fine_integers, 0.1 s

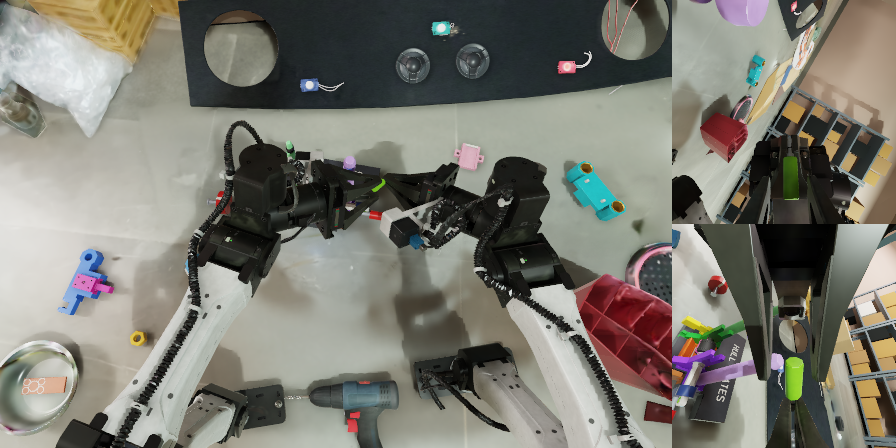R 318 -106 284, 64 72 -27, 51 -12 85, 4. L 305 -71 296, 20 -94 -27, 48 -14 87, 27. Camera 87 17 829, 30 -5 -95, -15 -99 0
31831,-10634,28432,13565,19746,17957,383,30465,-7129,29629,17446,5991,-1743,2674

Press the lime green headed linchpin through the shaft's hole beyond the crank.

31817,-10630,28409,13573,19757,17953,0,30281,-7105,29802,17388,5900,-1828,0
